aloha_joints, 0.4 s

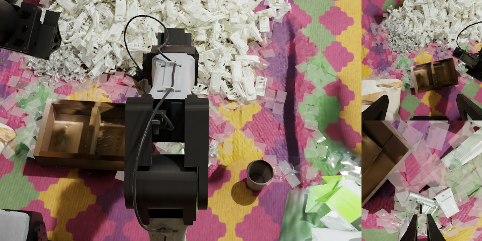R joints 16 104 68 -52 0 -43, 313 -46 45, 3 1 -100, 85 -53 2, 14. L joints 12 77 99 -85 6 10, 273 175 319, 46 0 -89, 1 -100 1, 92. Camera -86 -175 870, 45 13 -88, 28 -96 0
[0.217, 1.343, 1.730, -1.485, 0.096, 0.178, 1.00, 0.276, 1.818, 1.180, -0.899, 0.001, -0.744, 0.15]

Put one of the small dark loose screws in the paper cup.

[0.217, 1.343, 1.730, -1.485, 0.096, 0.178, 1.00, 0.279, 1.844, 1.170, -0.873, -0.001, -0.753, 0.15]
